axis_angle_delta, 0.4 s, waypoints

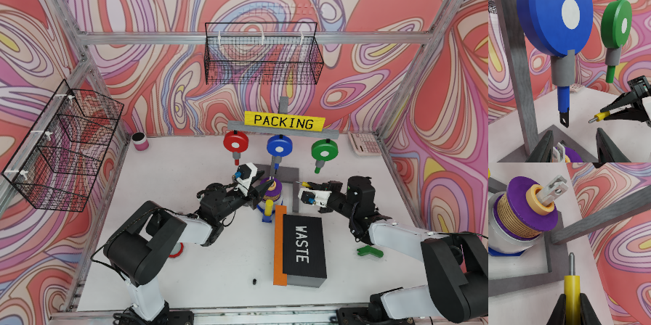R 370 -161 141, 75 55 -37, 57 -25 78, 13. L 356 -10 211, 58 -81 7, -82 -58 3, 39. Camera -114 67 872, 63 -1 -78, -2 -100 0

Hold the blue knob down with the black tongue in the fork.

right position: 1.1 3.4 0.0; rotation: -0.47 -0.43 0.77 12.8; gripper: 0.0
left position: 0.6 0.2 0.4; rotation: -0.16 -0.85 0.50 3.0; gripper: 4.0
